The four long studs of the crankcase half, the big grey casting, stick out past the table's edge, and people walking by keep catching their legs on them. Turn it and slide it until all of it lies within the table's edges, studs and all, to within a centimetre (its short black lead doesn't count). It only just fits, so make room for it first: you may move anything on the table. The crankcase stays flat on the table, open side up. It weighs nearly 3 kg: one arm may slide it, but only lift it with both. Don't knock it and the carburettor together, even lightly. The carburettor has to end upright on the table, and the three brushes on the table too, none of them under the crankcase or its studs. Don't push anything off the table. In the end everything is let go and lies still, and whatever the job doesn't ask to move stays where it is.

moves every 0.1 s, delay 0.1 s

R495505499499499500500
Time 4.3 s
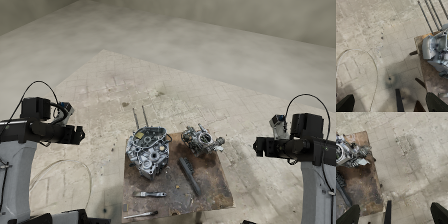C550 R599642329500590543600502495092 L407646341502586551600500495092

R490509498498498499500
R477520496495495498494
R468525495494494497494
R460532492493494496491
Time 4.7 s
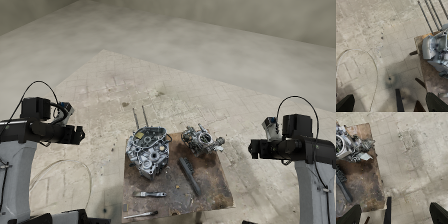C550 R593648329498593537600501502088 L407646341502586551600500495092

R457536491492494495494
R456538490491495495491
R457539491491495495493
R456541493491496496491
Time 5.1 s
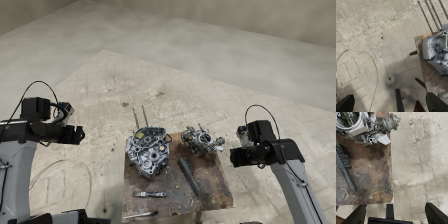C550 R577661326498597524599498516076 L407646341502586551600500495092

R455544494490495496494
R454546494489495497491
R454545493489494497494
R453545493489494498492
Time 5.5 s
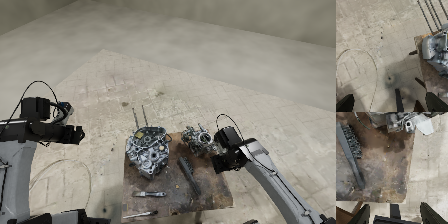C550 R560676324500599511596497528065 L407646341502586551600500495092

R451546492489493499494
R453546491489493500492
R455545490489493501495
R463541491491495501495
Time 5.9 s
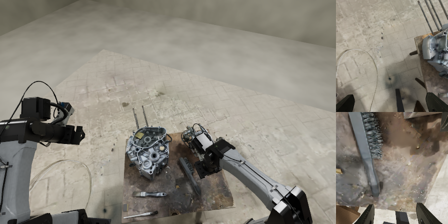C550 R545692322503600500592497538054 L407646341502586551600500495092

R471538492492497502500
R482529493494499502500
R489522494496500502500
R493512495
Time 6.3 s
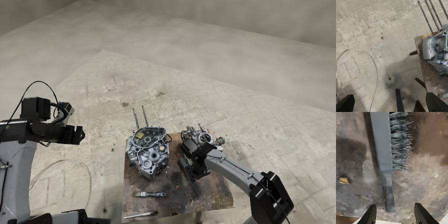C550 R537704321503600493590500543051 L407646341502586551600500495092

R494506496
R495503497
R495503498
R495503498
R495503498
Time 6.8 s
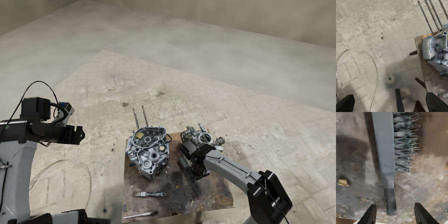C550 R537705321503600492590501543051 L407646341502586551600500495092

R496503498
R498502498
hold
hold
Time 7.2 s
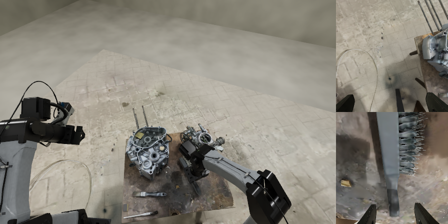C550 R536706320502600491591502542051 L407646341502586551600500495092

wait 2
R498506501
R497512502
R497520501
R499524500499501498500
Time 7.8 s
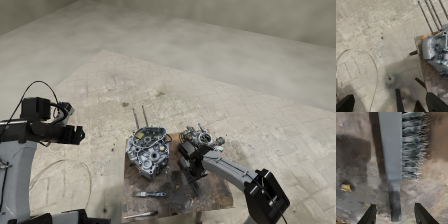C550 R535708321501600492591503542051 L407646341502586551600500495092

R500522499
R501517499
R502509500
R502503501
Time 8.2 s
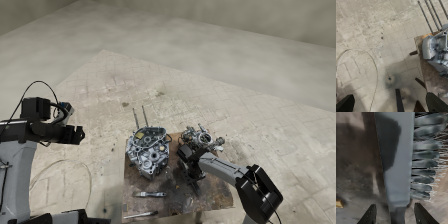C550 R534715321502600491591502542051 L407646341502586551600500495092

hold
hold
R501500501501500500460
R501500501501500500460
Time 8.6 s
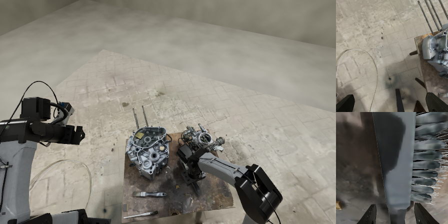C550 R534716321502600491591502542040 L407646341502586551600500495092

R501500501501500500471
R501499500500500500481
R501499500500500500481
R501499500500500500481
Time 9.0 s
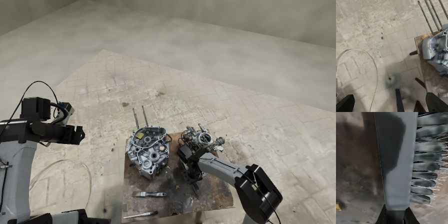C550 R534716321502600491591502542020 L407646341502586551600500495092

R501491500
R501482500
R499476502
R496471505503500502490
R493474509505500504490
R491477511506500505490
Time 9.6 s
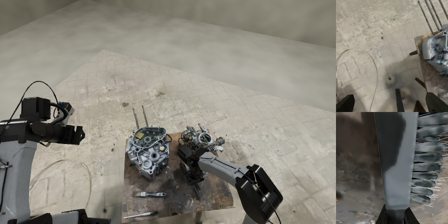C550 R536714318505599487591501542020 L407646341502586551600500495092

R492481510505500504490
R493483509505500504490
R493483509505500504490
R493483509505500504490
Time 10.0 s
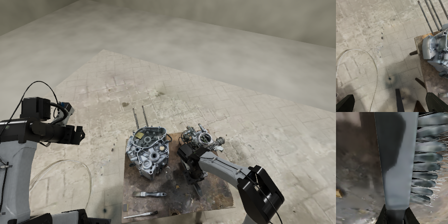C550 R536713319504599488591501542020 L407646341502586551600500495092

R494485508504500503490
R496491505
R499497502
hold
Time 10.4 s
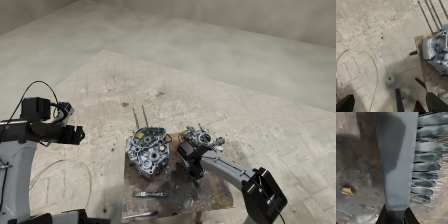C550 R534709321501600492591502542020 L407646341502586551600500495092

hold
R501500497500496500490
R501500494500493500490
R503500487500483500490
R505502478499473499490
R508505469498464498490
